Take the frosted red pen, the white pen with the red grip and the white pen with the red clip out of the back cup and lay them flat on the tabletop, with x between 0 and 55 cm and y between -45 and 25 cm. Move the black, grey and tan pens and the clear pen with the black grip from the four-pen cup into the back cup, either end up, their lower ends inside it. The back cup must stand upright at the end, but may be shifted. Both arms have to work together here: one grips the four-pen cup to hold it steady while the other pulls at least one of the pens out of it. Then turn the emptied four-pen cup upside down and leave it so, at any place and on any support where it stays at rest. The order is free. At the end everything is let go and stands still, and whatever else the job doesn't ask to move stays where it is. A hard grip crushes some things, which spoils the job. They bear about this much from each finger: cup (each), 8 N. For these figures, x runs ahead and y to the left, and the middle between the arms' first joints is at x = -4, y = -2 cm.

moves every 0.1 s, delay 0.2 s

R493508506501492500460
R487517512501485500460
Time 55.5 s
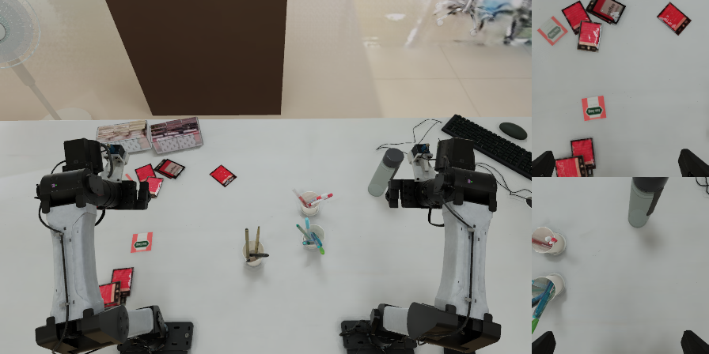C555 R586672350498589546600502500095 L410673349502588547600498499095

R480524517502478501460
R476524520503474501477
R475522523504472502486
R474522524505471502500
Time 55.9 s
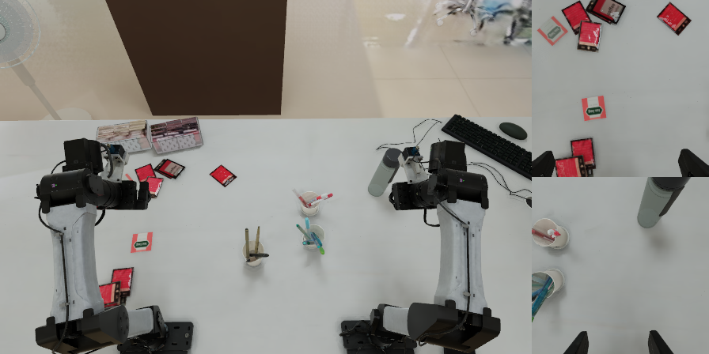C555 R583679353493590544599502511040 L410673349502588547600498499095

R473523524505470502500
R472523523505470502500
R472523523505470502500
R473523522505470503500
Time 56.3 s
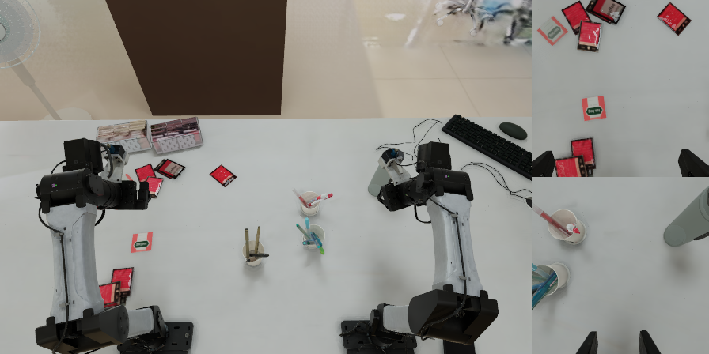C555 R577687359481589542593503536032 L410673349502588547600498499095

R473524521504470503500
R472524520504470503500
R471524518504470503500
R471524517504470503500
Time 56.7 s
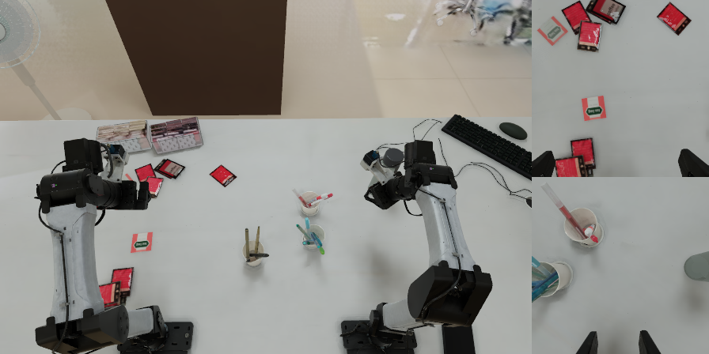C555 R571695366469588537580503560032 L410673349502588547600498499095

R472524516504471503500
R472524516503471504500
R478514511503478504500
R480509511504480504500
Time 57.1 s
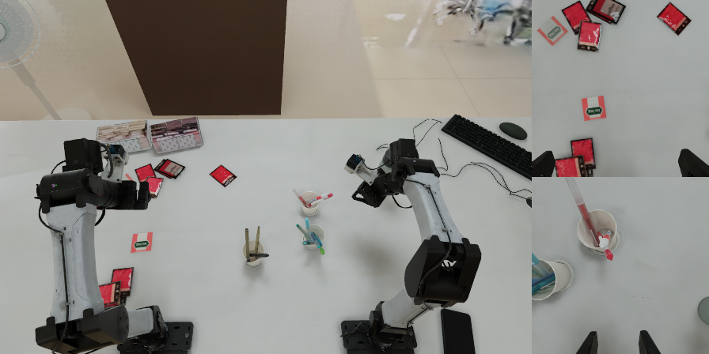C555 R564704371460587529561502579032 L410673349502588547600498499095

R480504511505481504500
R479505512504481504500
R483505507502485504500
R485505504501487504500
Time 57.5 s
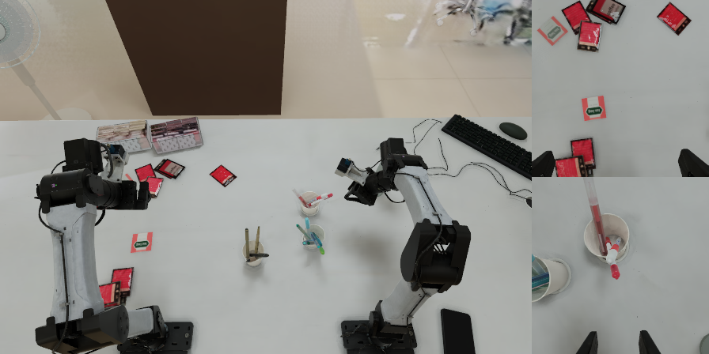C555 R560710375454586523546501589032 L410673349502588547600498499095

R487502503501489504500
R486502504501489504500
R486503502500490504500
R486503501499490504500
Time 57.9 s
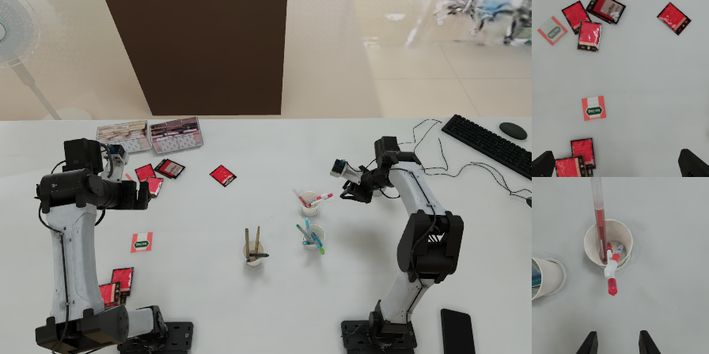C555 R557713378452586519536499593032 L410673349502588547600498499095

R487503501499491504500
R487503502499491504500
R488502499499493504500
R490500497498494504500
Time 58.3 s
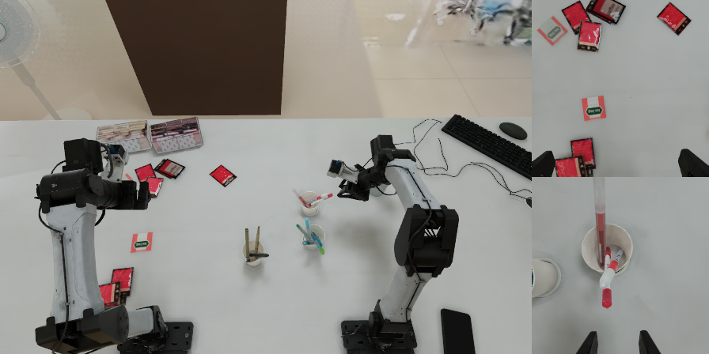C555 R556715380451585517529497596032 L410673349502588547600498499095

R491498496498496504500
R492497496498497504500
R492498495497497504500
R492498495497498504500
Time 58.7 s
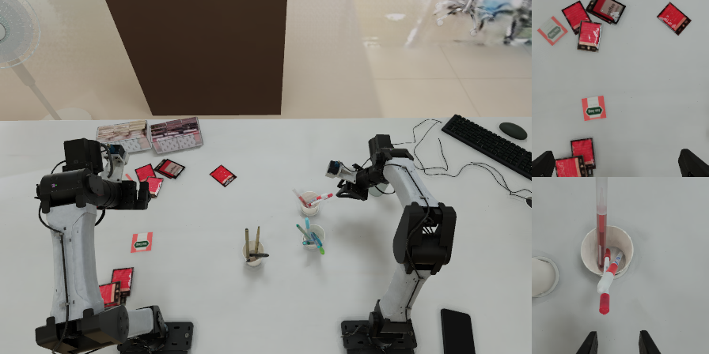C555 R555715381450585516525496597032 L410673349502588547600498499095

R493498495497498503500
R495499496498499502500
R497499497
hold
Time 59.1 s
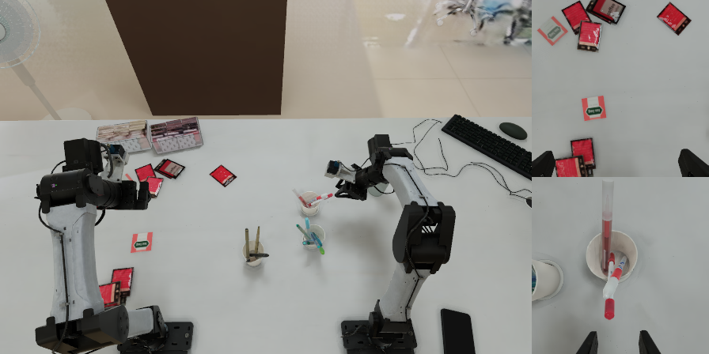C555 R553715380448584514524498597032 L410673349502588547600498499095

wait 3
R496507501
R492512501499500500500
R490516501
R494516500
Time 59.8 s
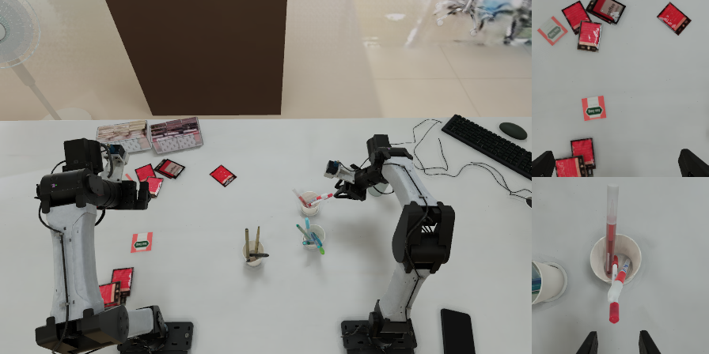C555 R552715380447584513523499597032 L410673349502588547600498499095

R496516500
R497513500498502501500
R496514500
R495514500
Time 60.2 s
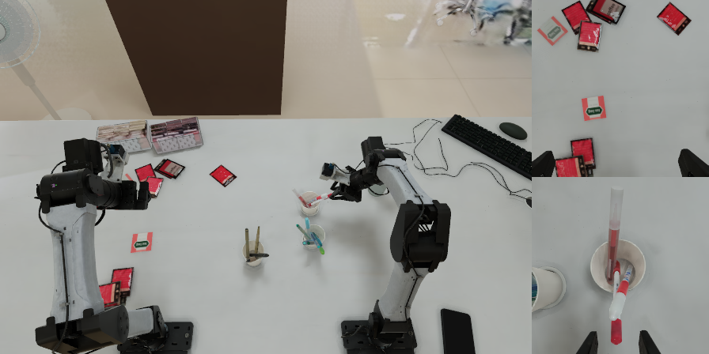C555 R550718380446584512521499598032 L410673349502588547600498499095

R494514500
R494514500
R496512500
R499510499
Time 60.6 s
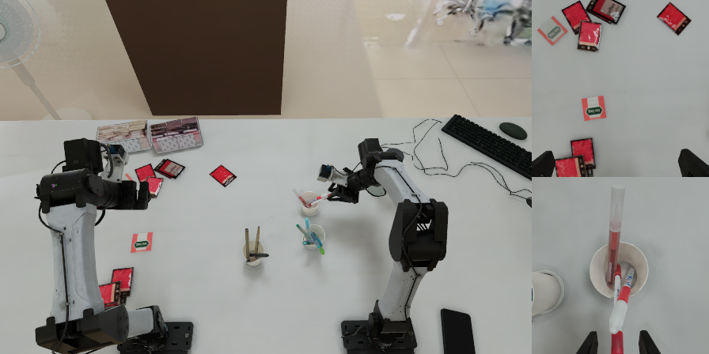C555 R548720380446583512521499598032 L410673349502588547600498499095

R500508499
R501507499
R501506499
R501506498
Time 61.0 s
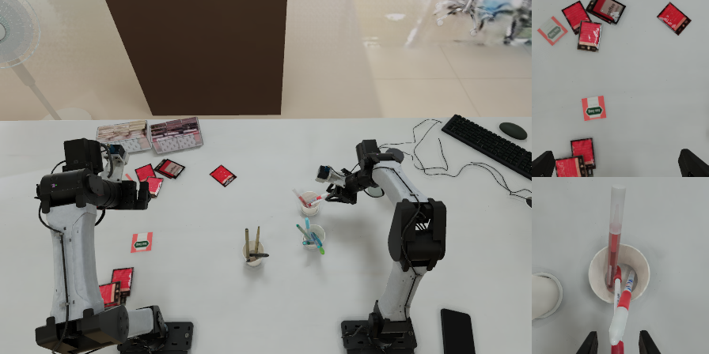C555 R547721380446583512521499598032 L410673349502588547600498499095

R501505498
R501504499
hold
hold
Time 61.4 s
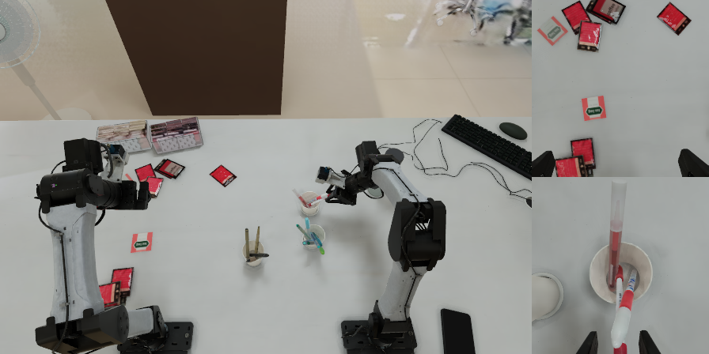C555 R547722379446583512522501598032 L410673349502588547600498499095

hold
hold
R501500500500499500473
R501500500500499500473
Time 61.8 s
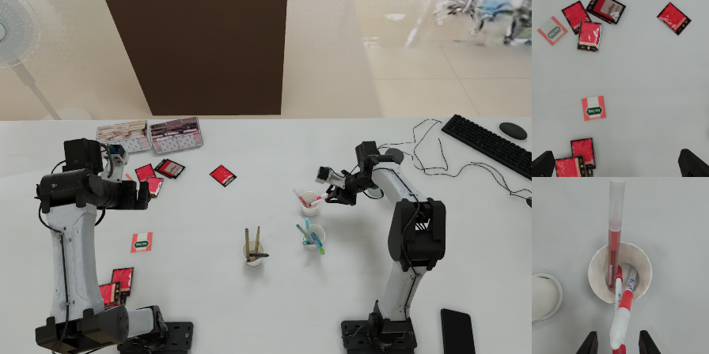C555 R547723380446583512523501597032 L410673349502588547600498499095

R500499500500499500489
hold
hold
hold
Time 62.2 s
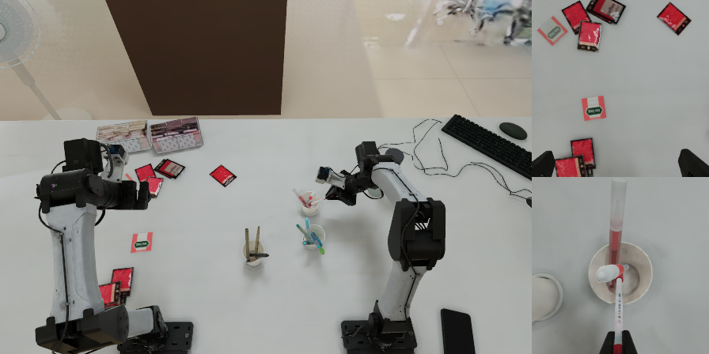C555 R547723380446583512523501597007 L410673349502588547600498499095

R505490496499499500500
R509482493
R515467488497498500500
R522454487497499500500
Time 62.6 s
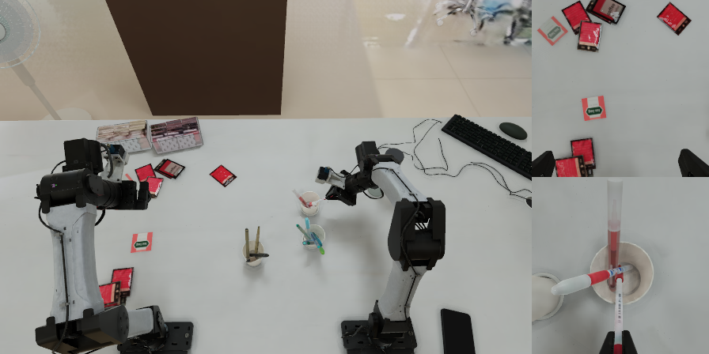C555 R547722379446583510522502598007 L410673349502588547600498499095

R526444488499499500500
R526442488
R516459487
R506476487
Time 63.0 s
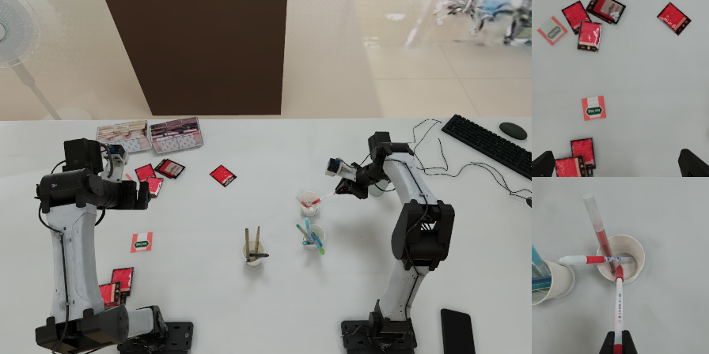C555 R554710379446584510522503597007 L410673349502588547600498499095

R499493487497498501500
R499496491
R499496495
R499496496
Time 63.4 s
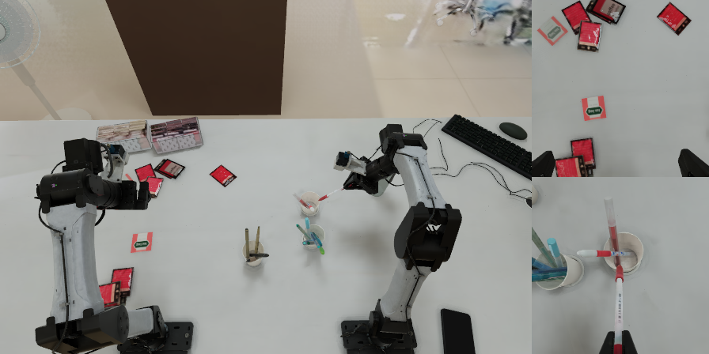C555 R557703377446584508521504598007 L410673349502588547600498499095

R499496497
R499496498
R499496498
R500496498
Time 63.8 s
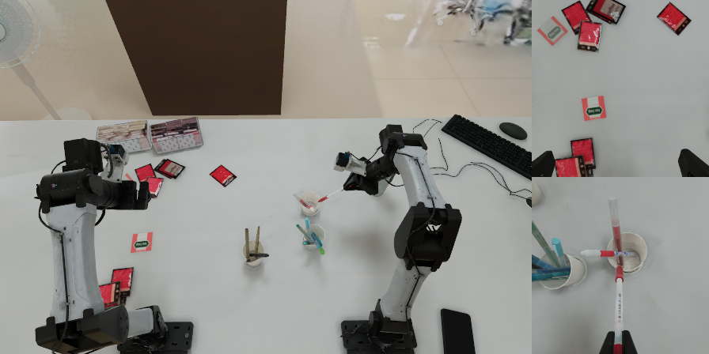C555 R557703376446584507520505598007 L410673349502588547600498499095

R500497498
R500496499
R500496500
R500497500
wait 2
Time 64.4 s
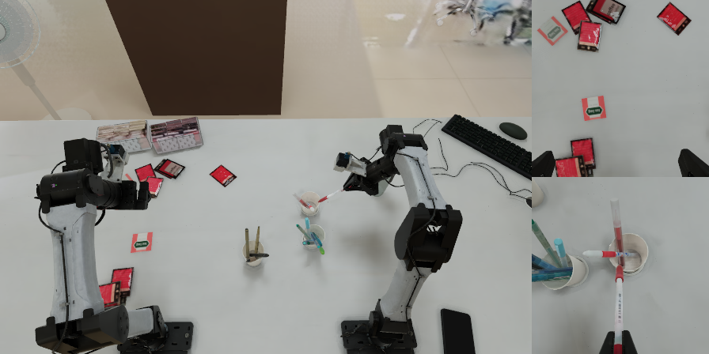C555 R557702376446584507520505598007 L410673349502588547600498499095

hold
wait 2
R514504504502503504500
R528508507504505508500
R537510509506506510500
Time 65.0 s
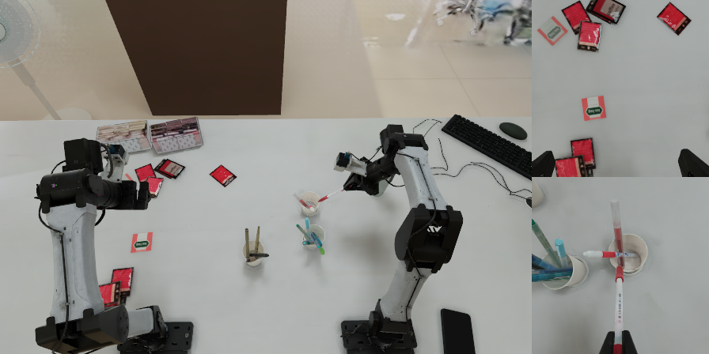C555 R557702375445583508520504598007 L410673349502588547600498499095

R538516511508506512500
R531523512509504514500
R523525511508503513500
R517533512508503513500
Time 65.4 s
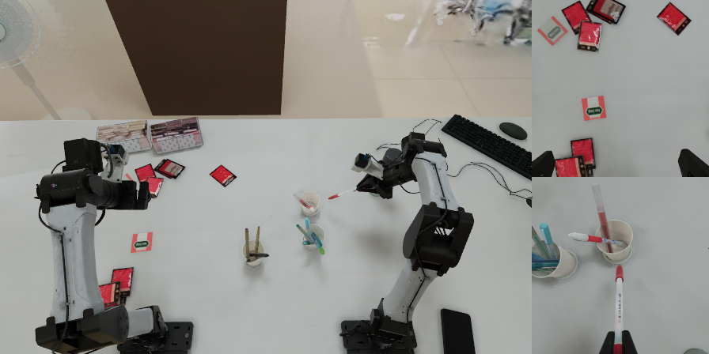C555 R569705377438577516529503596007 L410673349502588547600498499095

R512542512508503514500
R509546511507503514500
R509549512506503512500
R509548513507503510500
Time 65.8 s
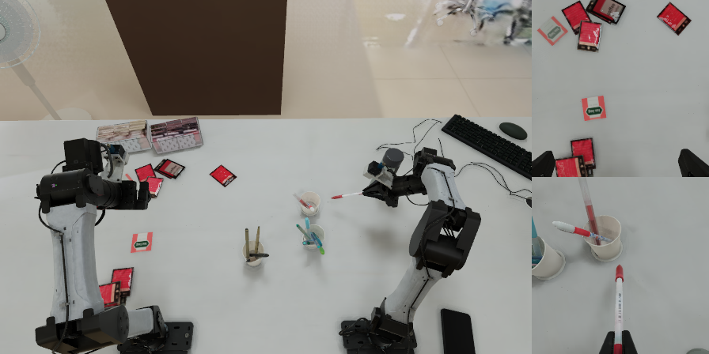C555 R574714377430567524533501594007 L410673349502588547600498499095

R510545509505502506500
R513542505504501504500
R514538504503501502500
R512535502
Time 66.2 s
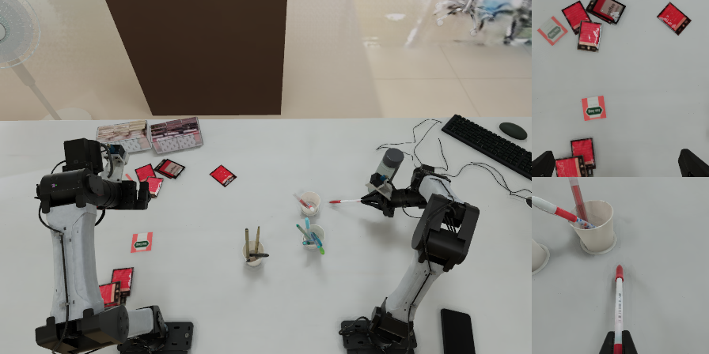C555 R577727378425560528536500593007 L410673349502588547600498499095

R511537499
R509534498497499497500
R509535497496499496500
R509536496495499495500
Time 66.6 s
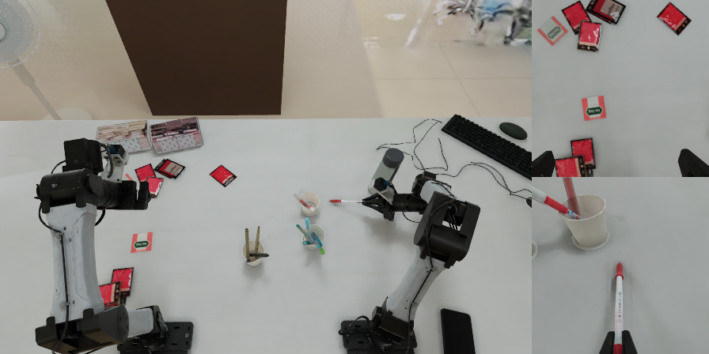C555 R579730379422554532537497593007 L410673349502588547600498499095

R509538495494500495500
R509539494494500495500
R509539494493500495500
R508539494493500495500
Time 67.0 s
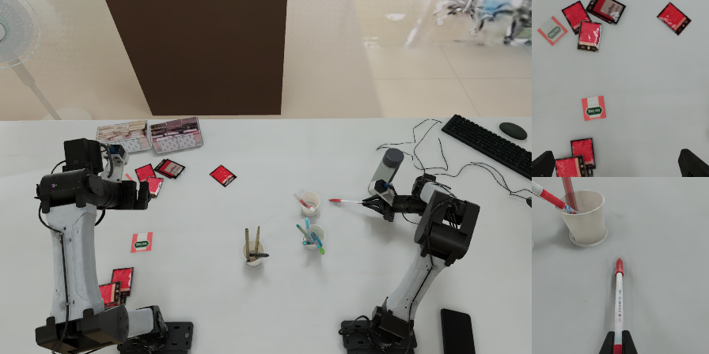C555 R579733380422553533536495593007 L410673349502588547600498499095

R508539494493500495500
R507535493493500495500
R506532493493499495500
R506530493493499495500
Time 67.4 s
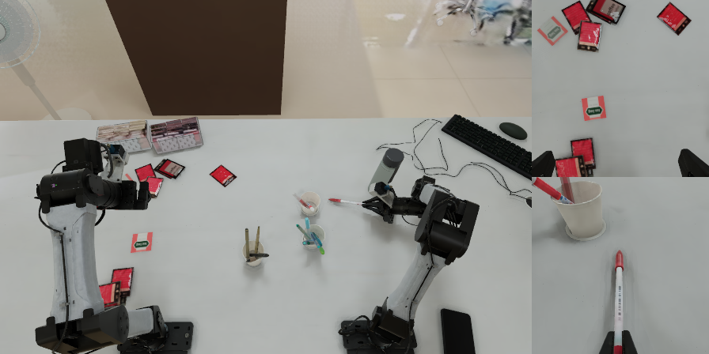C555 R580736380422552534537495593007 L410673349502588547600498499095

R506529493492500495500
R506529493492500495500
R506529493492500495500
R505526493492500496500
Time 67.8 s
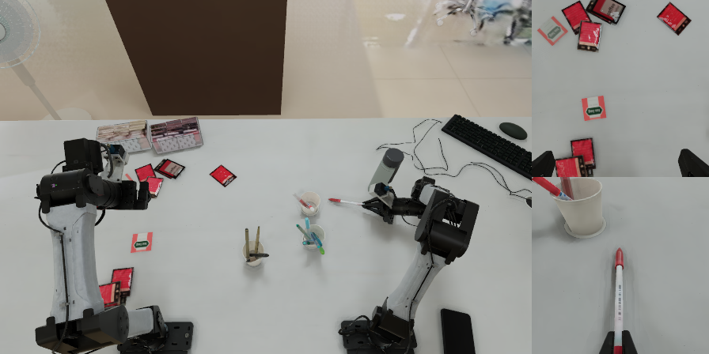C555 R580736380422552534536494593007 L410673349502588547600498499095

R504519494494500496500
R502511495496499496500
R501504497498500497500
R500500498
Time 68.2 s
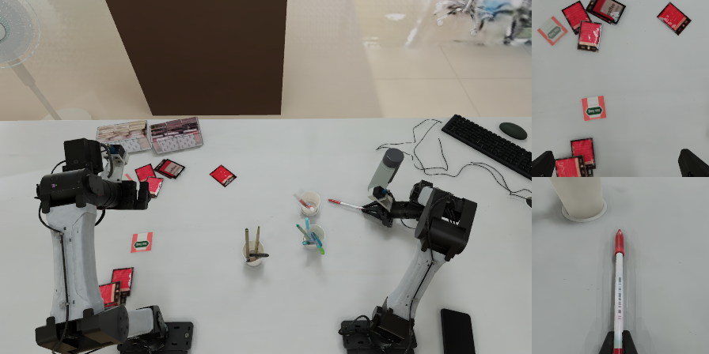C555 R582743379423556531537498593007 L410673349502588547600498499095

R499498499
R499496501
R498495501
R498495501
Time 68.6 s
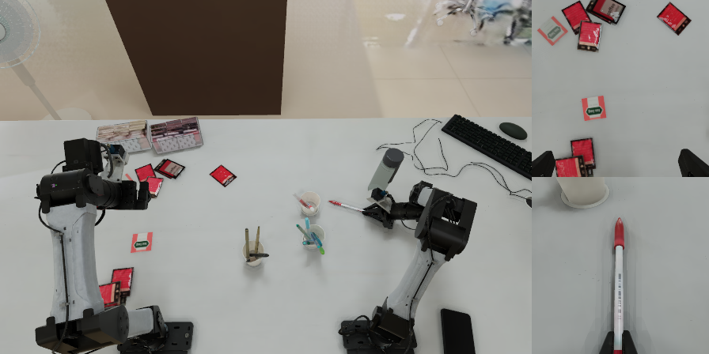C555 R582745378425559530536499593007 L410673349502588547600498499095

R499495501501500502525
R499495501501500502525
R499495501501500502516
R498495501
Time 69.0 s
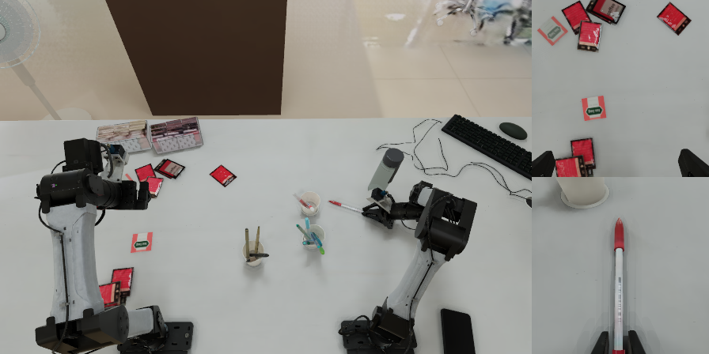C555 R582745378425559530536499593023 L410673349502588547600498499095

R502481499
R506466498
R501456497505498501500
R497448499511496501500
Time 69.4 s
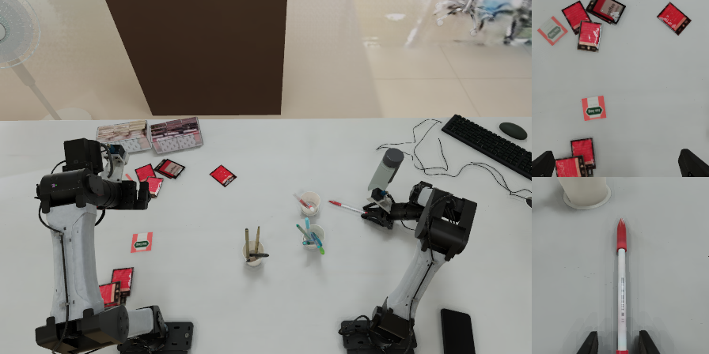C555 R582744377424559528536502593032 L410673349502588547600498499095

R481455497517493502500
R468467496521490504500
R458476494523489507500
R453479497526487507500
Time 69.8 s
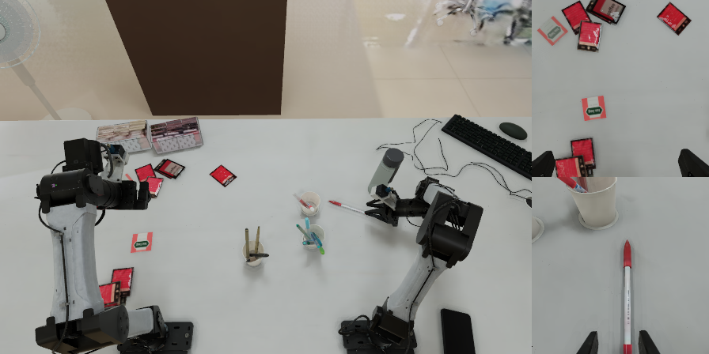C555 R581734374424558529533496594032 L410673349502588547600498499095

R455476502530487507500
R458473505532488507500
R459472505533488507500
R458472504532488507500
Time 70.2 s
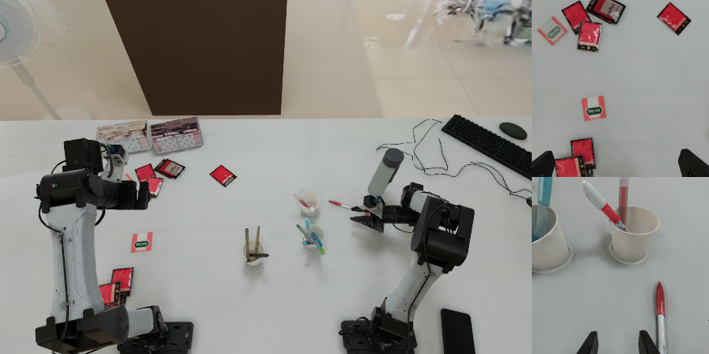C555 R566732369417549527521483596032 L410673349502588547600498499095

R472475507526492506500
R475475507525493506500
R477476507523493506500
R474477504521493507500
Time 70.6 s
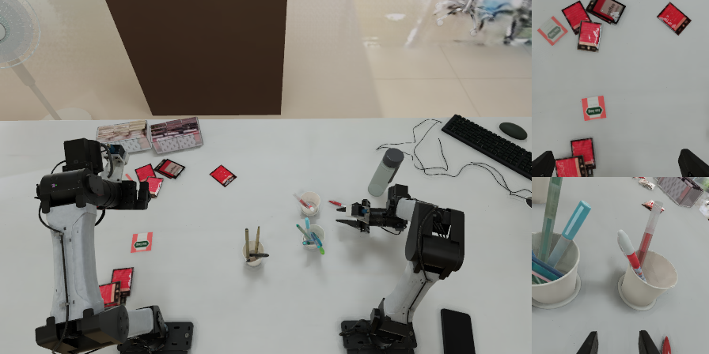C555 R554729367412540527512464592032 L410673349502588547600498499095

R479478505517494506500
R483479506515495506500
R486479506514496506500
R485480504513495506500
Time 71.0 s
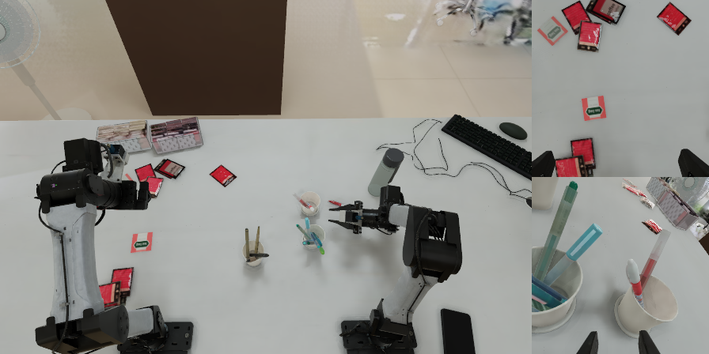C555 R548728366410534526508452587032 L410673349502588547600498499095

R486480502513495505500
R488480503512495505500
R488480502512495505500
R487481502511495505500
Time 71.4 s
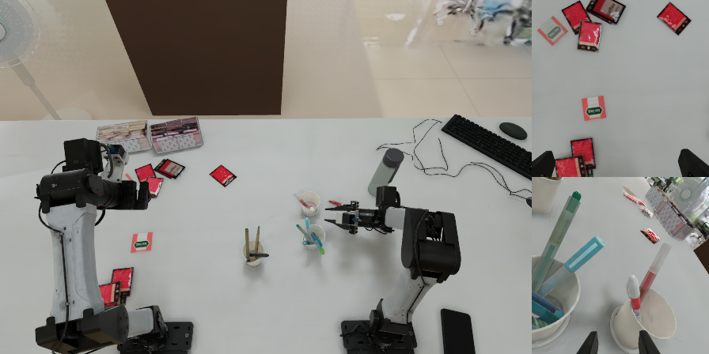C555 R545727366408530526506447584032 L410673349502588547600498499095

R487481501511496505500
R491482502509496504500
R494482503508497504500
R496482504507497504500
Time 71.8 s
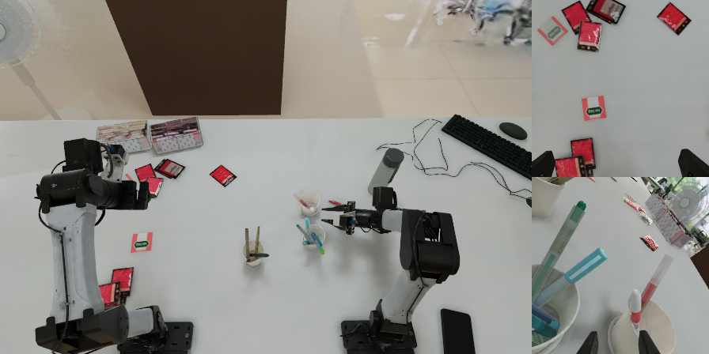C555 R542727365407528525505443582032 L410673349502588547600498499095

R496482504507497504500
R496483503507497504500
R496483503507497504500
R497485503506498503500
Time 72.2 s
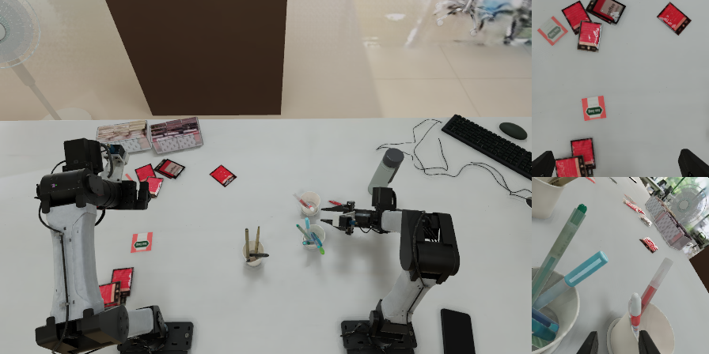C555 R541726365407527525505442581032 L410673349502588547600498499095

R498489503504499502500
R499494503
R500498502
hold
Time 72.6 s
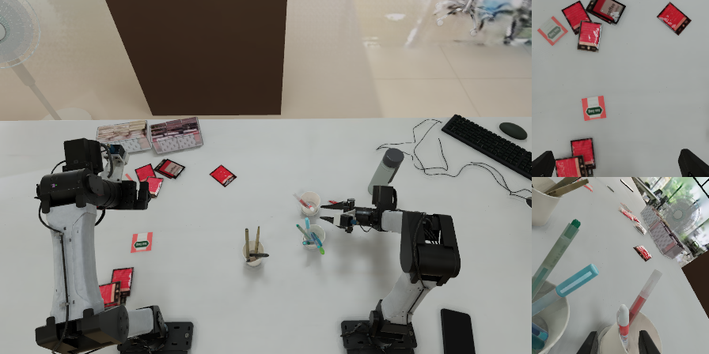C555 R541722366406523524505438578032 L410673349502588547600498499095

hold
hold
R493506506
R488510510501500499500
R485514512
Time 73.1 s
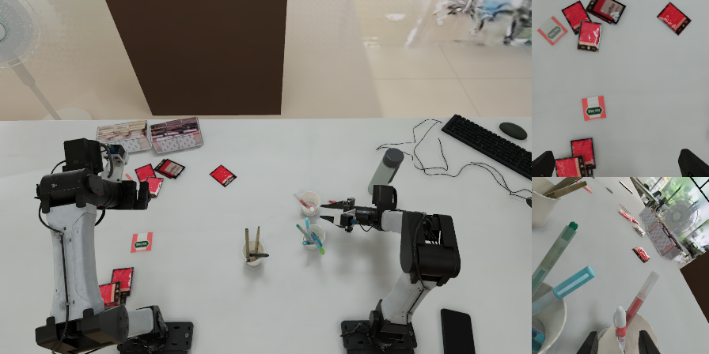C555 R540722366406522524505438578032 L410673349502588547600498499095

R491517510
R494519510498503498500
R495519509498504498500
R494520509498503497500
